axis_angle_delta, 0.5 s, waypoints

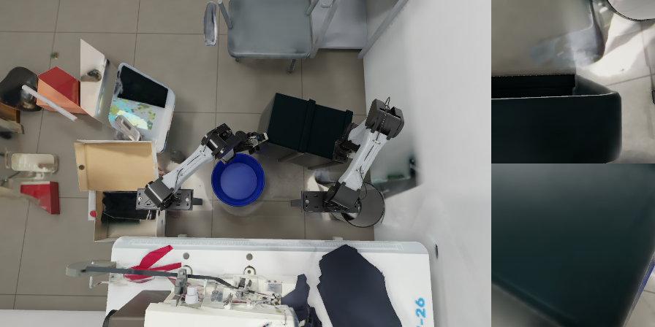R -311 83 431, -32 85 -41, 94 32 -7, 46. L -236 460 435, 6 19 -98, 97 -23 2, 0. Camera 18 -6 1705, -16 0 -99, -2 100 0

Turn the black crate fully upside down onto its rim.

right position: 0.4 2.7 2.6; rotation: 0.36 0.66 -0.67 2.3; gripper: 4.6
left position: 0.3 -0.2 -1.0; rotation: -0.92 0.36 0.13 4.1
